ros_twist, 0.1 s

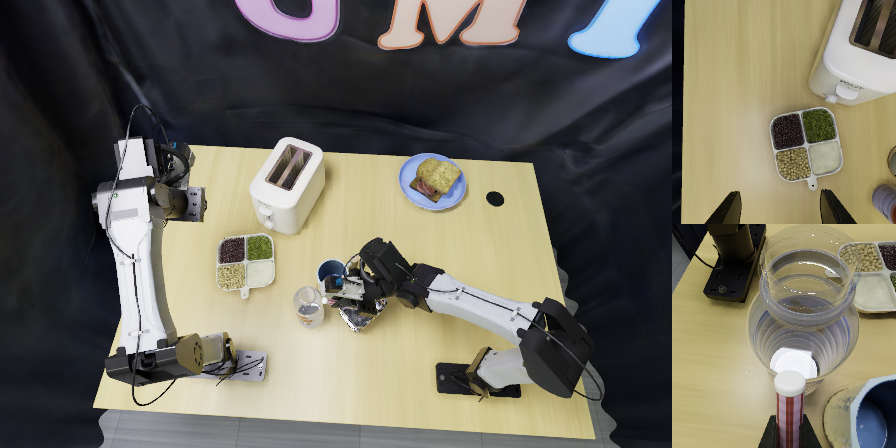R 140 46 137, -14 75 -65, 99 17 -2, 12. L 279 359 320, 48 0 -88, -1 -100 0, 49. Camera -100 44 1002, 46 1 -89, 6 -100 1

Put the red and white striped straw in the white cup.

right_twist: {linear: {x: -0.002, y: -0.003, z: 0.145}, angular: {x: 0.48, y: 0.10, z: 0.02}}
right_gripper: {position: 0.006}
left_twist: {linear: {x: 0.000, y: 0.000, z: 0.000}, angular: {x: 0.00, y: 0.00, z: 0.00}}
left_gripper: {position: 0.050}
